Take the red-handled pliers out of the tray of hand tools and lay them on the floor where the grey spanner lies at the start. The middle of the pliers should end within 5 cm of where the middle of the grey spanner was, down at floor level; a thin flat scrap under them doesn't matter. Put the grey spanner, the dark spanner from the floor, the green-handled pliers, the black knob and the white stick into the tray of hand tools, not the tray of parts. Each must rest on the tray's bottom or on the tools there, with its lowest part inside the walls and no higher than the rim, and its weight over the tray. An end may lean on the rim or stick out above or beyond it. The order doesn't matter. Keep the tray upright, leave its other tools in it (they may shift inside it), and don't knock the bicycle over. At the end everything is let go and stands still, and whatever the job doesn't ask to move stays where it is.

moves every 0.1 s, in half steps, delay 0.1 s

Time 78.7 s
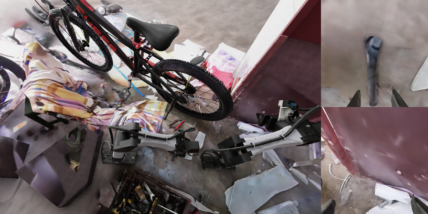C559 R634652332508555583600498492091 L525718303507598517595498469037

L477544491497498506500
L479542492497498506500
L481544492497498508500
L479544492497498508500
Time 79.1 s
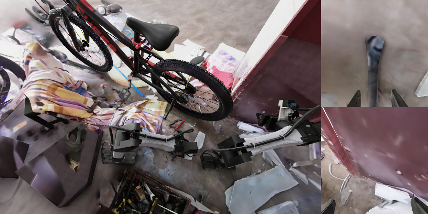C559 R634652332508555583600498492091 L525721303508598517595497470037

L479548492497500510500
L477550491497500510500
L477546491497500512500
L475544491497500512500
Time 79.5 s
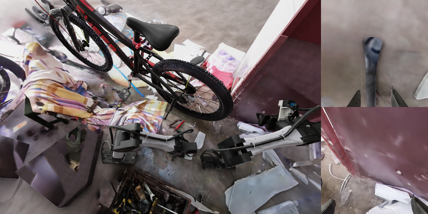C559 R634652332508555583600498492091 L526722303510598517595495471037

L475544491497500512500
L475544491498500514500
L475542491498500514500
L475542491497500512500
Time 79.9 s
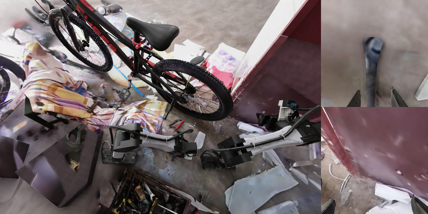C559 R634652332508555583600498492091 L525723303509598517596496471037

L479534492497500510500
L487518493497500506500
L496508496
L496508496
